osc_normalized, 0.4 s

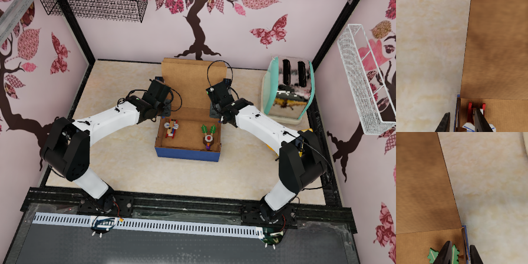R 373 -115 151, 66 -1 -75, -3 -100 -1, 20. L 381 131 135, 66 -4 -75, -4 -100 3, 26. Camera -184 -35 915, 50 1 -87, 6 -100 2

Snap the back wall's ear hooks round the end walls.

[0.000, 0.000, -0.006, -0.003, 0.006, 0.000, 0.56, -0.001, -0.002, -0.062, 0.000, 0.000, -0.009, 0.43]
